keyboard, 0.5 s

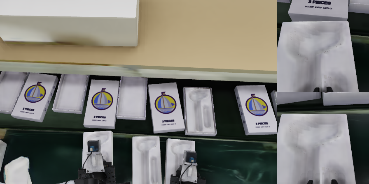R 145 830 166, 8 67 74, 99 0 -10, 22. L -129 784 184, -6 68 73, 100 2 7, 10. Camera 857, -1 88 48, 100 1 0

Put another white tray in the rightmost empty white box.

R> r6 x15 L> x3
